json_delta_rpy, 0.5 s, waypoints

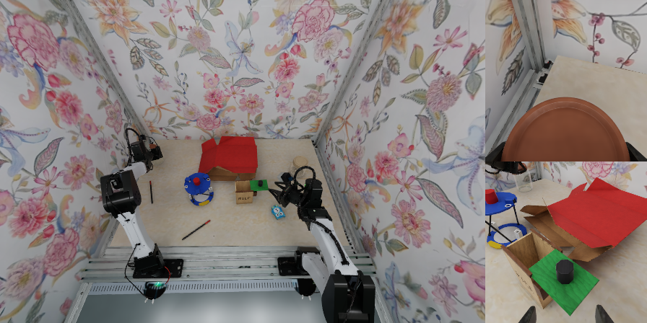R 284 -198 188, 65 69 -33, 73 -69 -1, 45. L 583 474 112, 85 24 -47, 27 -96 0, 84. Camera -121 -50 881, 63 -1 -78, -2 -100 0

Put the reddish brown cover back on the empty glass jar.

{"right": {"position": {"x": -0.1, "y": 0.1, "z": -0.2}, "rotation": {"roll": 0.0, "pitch": 0.0, "yaw": -0.1}}, "left": {"position": {"x": -5.4, "y": -2.0, "z": -14.6}, "rotation": {"roll": -2.7, "pitch": 8.6, "yaw": -0.2}, "grip": 1.00}}
